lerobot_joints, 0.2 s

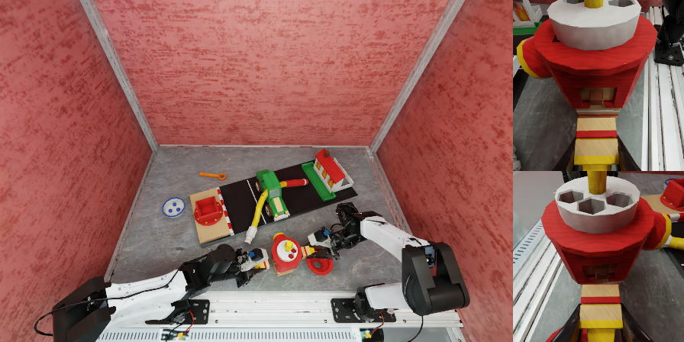R joints 9 81 38 -52 -62 -95, 162 -130 98, -17 86 -48, 98 19 0, 31. L joints -59 54 12 14 12 8, 121 32 90, 25 -84 -47, -96 -28 -1, 31. Camera -119 58 886, 63 -1 -78, -1 -100 1
{"right_j1.pos": 8.7, "right_j2.pos": 80.9, "right_j3.pos": 38.4, "right_j4.pos": -52.5, "right_j5.pos": -61.6, "right_j6.pos": -95.3, "right_grip.pos": 33, "left_j1.pos": -58.7, "left_j2.pos": 54.5, "left_j3.pos": 11.8, "left_j4.pos": 13.8, "left_j5.pos": 12.2, "left_j6.pos": 7.7, "left_grip.pos": 33}

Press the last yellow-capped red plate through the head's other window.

{"right_j1.pos": 10.5, "right_j2.pos": 82.5, "right_j3.pos": 39.7, "right_j4.pos": -51.5, "right_j5.pos": -61.5, "right_j6.pos": -94.7, "right_grip.pos": 0, "left_j1.pos": -58.9, "left_j2.pos": 57.0, "left_j3.pos": 13.9, "left_j4.pos": 14.5, "left_j5.pos": 12.5, "left_j6.pos": 7.7, "left_grip.pos": 0}
